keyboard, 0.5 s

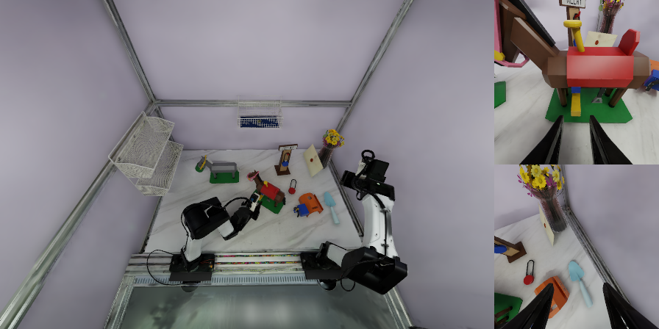R 500 628 423, 30 71 63, 90 0 -43, 66. L 66 823 409, 55 28 79, 82 0 -57, 36. Camera 892, 1 77 63, 100 -1 0

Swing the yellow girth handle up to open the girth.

L> d9 f5 w16 i1 l1 x1
